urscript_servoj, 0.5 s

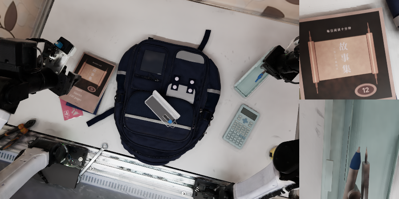R joints -6 124 113 -69 -2 23, 463 -339 117, 19 3 -98, -45 -89 -12, 21. L joints 3 65 54 -52 11 20, 270 286 169, 46 -17 -87, -34 -94 1, 53. Camera 154 1 749, 16 4 -99, 24 -97 0
servoj([-0.0973, 2.1693, 1.9787, -1.1963, -0.0398, 0.3939]) # right
rq_move(198) # right
servoj([0.0507, 1.1290, 0.9462, -0.9154, 0.1992, 0.3489]) # left
rq_move(109) # left

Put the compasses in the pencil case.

servoj([-0.1708, 2.2769, 2.1101, -1.2203, -0.0678, 0.4275]) # right
rq_move(204) # right
rq_move(108) # left
